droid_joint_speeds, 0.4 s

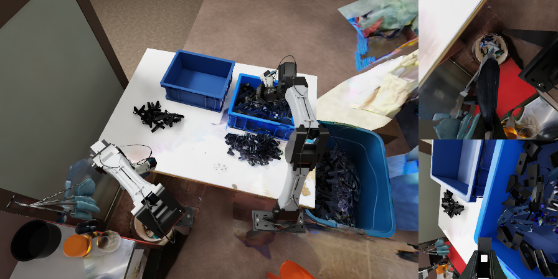R joints 1 121 114 -59 -42 13, 480 -102 187, 27 69 -68, 7 -71 -70, 13. L joints 51 67 54 -77 0 107, 105 361 118, 0 0 -100, -83 -56 0, 10. Camera -133 43 959, 46 3 -89, 5 -100 -1

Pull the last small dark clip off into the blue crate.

[0.01, 0.10, -0.08, 0.23, 0.31, -0.05, 1.00, 0.60, 0.05, 0.00, 0.07, 0.00, 0.10, 1.00]
